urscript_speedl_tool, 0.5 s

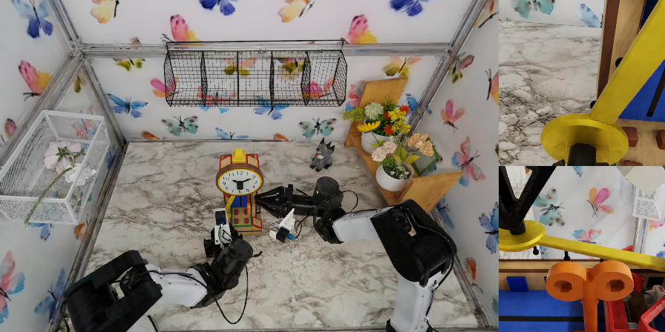R 27 691 465, -99 2 16, -1 -100 2, 18. L -77 752 425, -12 25 96, 99 -2 13, 17. Camera 867, 0 76 65, 100 0 0

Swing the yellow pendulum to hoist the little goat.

speedl(in_tool([-0.005, 0.011, -0.049, 0.04, -0.11, 0.32]), a=5) # right
rq_move(207) # right
speedl(in_tool([0.000, 0.000, 0.000, 0.00, 0.00, 0.00]), a=5) # left
rq_move(210) # left
